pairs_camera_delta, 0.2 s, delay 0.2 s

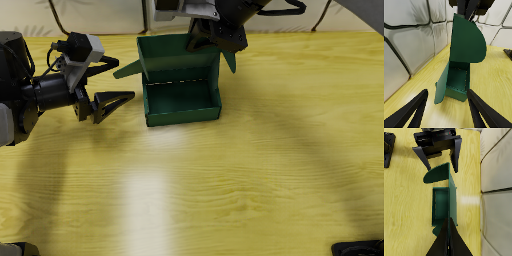R 0 -138 565, -58 36 73, -14 -93 35, 2. L -130 -88 611, 86 -25 45, 44 82 -37, 74. Camera 642, 6 -42 -91

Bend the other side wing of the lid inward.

R: rotation rx=+0.0 ry=+0.1 rz=+0.1 grip=-2 | L: position x=+23 y=+40 z=+0 rotation rx=+0.2 ry=+0.3 rz=-0.5 grip=+1
